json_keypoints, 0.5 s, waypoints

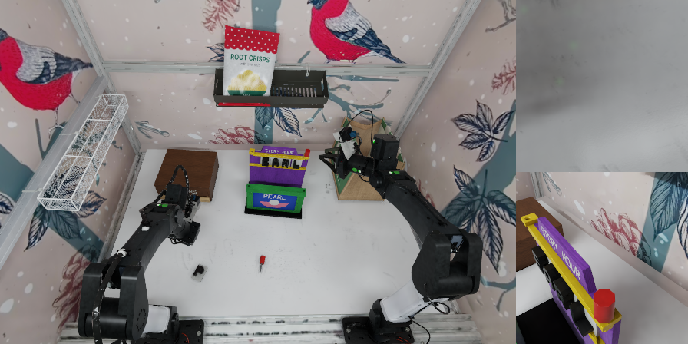R 458 -176 284, 63 71 -31, 75 -66 0, 29. L 277 274 88, 23 -6 -97, -31 -95 -1, 41. Camera -128 72 919, 63 -3 -78, -2 -100 2
{"right": {"points": [382.1, -260.9, 321.8, 439.3, -159.3, 284.1, 476.1, -192.0, 284.0]}, "left": {"points": [249.5, 281.5, 204.9, 267.8, 245.3, 88.0, 286.5, 302.9, 88.8]}}

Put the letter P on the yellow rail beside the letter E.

{"right": {"points": [382.1, -260.8, 321.7, 439.0, -159.0, 284.0, 476.3, -192.1, 283.8]}, "left": {"points": [212.8, 233.2, 211.1, 187.4, 211.7, 92.0, 212.3, 265.8, 91.8]}}
